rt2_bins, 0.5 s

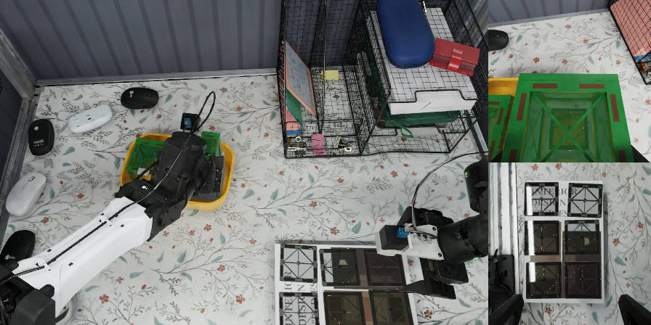R 176 -254 177, 2 49 -87, 100 -6 -1, 88. L 415 98 131, 73 -14 -67, -19 -98 0, 77. Camera -5 11 864, 49 -1 -87, -5 -100 -1

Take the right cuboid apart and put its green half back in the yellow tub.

0 128 128 128 128 128 128 1 128 133 163 129 133 126 154
